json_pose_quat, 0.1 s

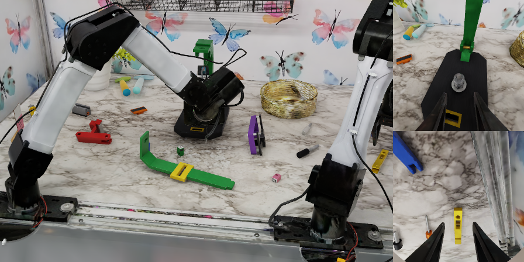R 324 -480 38, -2 1 -100, -44 -90 0, 48. L 394 -13 56, 85 16 -50, 18 -98 0, 43. Camera -722 -154 617, 87 12 -48, 14 -99 0
{"right": {"position": [0.324, -0.480, 0.038], "rotation": [0.003, -0.975, 0.223, 0.013], "gripper": 0.048}, "left": {"position": [0.394, -0.013, 0.056], "rotation": [0.048, -0.863, -0.079, -0.497], "gripper": 0.043}}

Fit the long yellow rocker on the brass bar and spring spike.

{"right": {"position": [0.323, -0.479, 0.024], "rotation": [0.003, -0.976, 0.220, 0.013], "gripper": 0.047}, "left": {"rotation": [0.048, -0.862, -0.080, -0.498], "gripper": 0.044}}
